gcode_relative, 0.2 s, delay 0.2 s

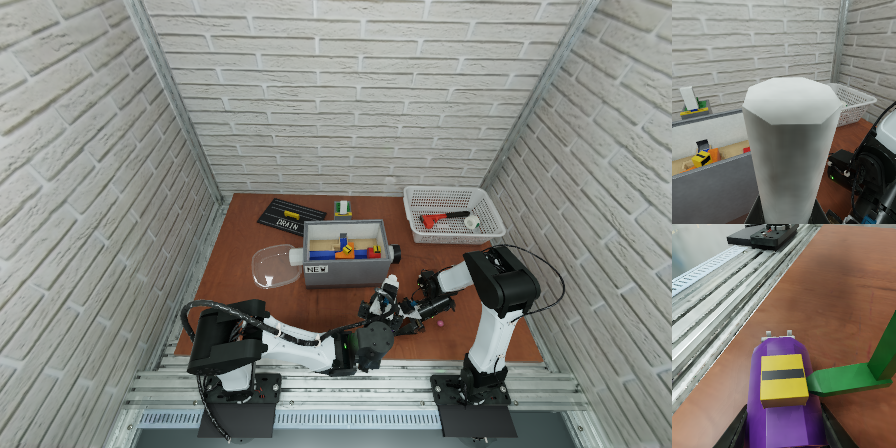R 167 -115 23, -31 86 -40, 94 34 -1, 45. L 188 -72 234, 93 -36 -4, -36 -93 -2, 20. Camera -140 71 865, 65 -1 -76, 0 -100 2

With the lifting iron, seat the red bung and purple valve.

T1 G91 G1 X0.0 Y0.0 Z0.0 A0.0 B0.0 C0.0 S39.3
T2 G91 G1 X-1.2 Y-1.1 Z0.3 A0.1 B-0.1 C-0.1 S6.4
